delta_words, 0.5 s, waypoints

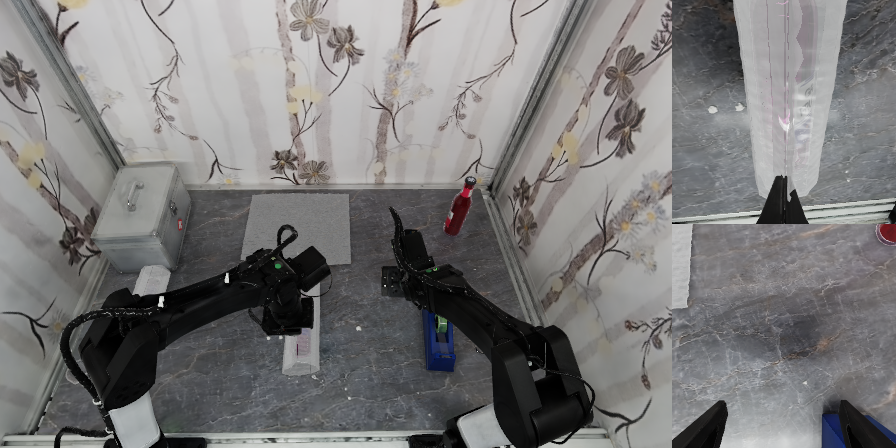R 174 794 470, 4 84 54, 100 -3 -3, 80. L -83 797 346, 9 100 -1, 100 -9 2, 2. Camera 891, 1 78 63, 100 -1 0

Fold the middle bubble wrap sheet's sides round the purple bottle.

R right 43 up 13 away 52 tipaway 17 ccw 3 tipleft 2 open 5 L right 12 down 7 away 3 ccw 1 tipleft 5 close 2
